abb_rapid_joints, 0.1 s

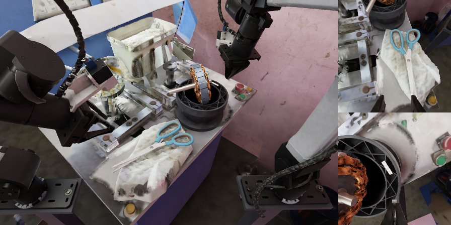R joints 16 91 78 -67 -4 1, 302 -211 157, 15 11 -98, 27 -96 -7, 5. L joints -87 40 45 -55 -21 -24, 71 110 198, 39 -57 -72, -83 -56 0, 33. Camera -204 -16 506, 70 -2 -71, -2 -100 1
T_ROB_R: MoveAbsJ [16.3,90.8,77.7,-67.0,-3.8,1.0], vmax, fine, tool0;
T_ROB_R: g_MoveTo 4.5;
T_ROB_L: MoveAbsJ [-87.3,40.0,44.7,-55.3,-21.4,-24.2], vmax, fine, tool0;
T_ROB_L: g_MoveTo 33.3;

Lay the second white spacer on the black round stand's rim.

T_ROB_R: MoveAbsJ [17.8,87.5,74.5,-63.5,-1.7,8.2], vmax, fine, tool0;
T_ROB_R: g_MoveTo 0.6;
T_ROB_L: g_MoveTo 34.2;
